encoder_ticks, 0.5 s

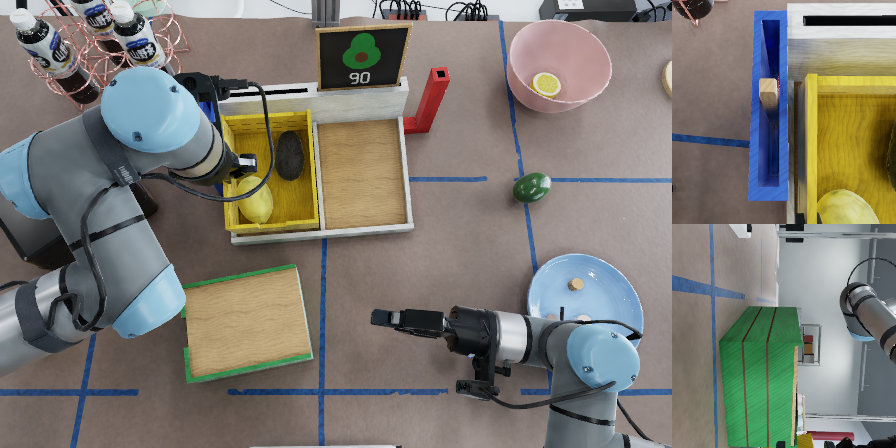R joints 17 -78 97 -155 267 99, 312 -94 89, 15 99 0, 0 0 100, 29. L joints -38 -129 -98 -90 -103 -68, 534 157 141, 24 1 -97, 7 -100 1, 7. Camera 229 -12 786, 33 -2 -95, -1 -100 2
2241,1163,3156,282,5090,3175,29,1612,585,935,1028,875,1270,7

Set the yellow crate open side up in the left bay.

2241,1163,3156,282,5090,3175,30,1618,587,964,997,879,1266,0
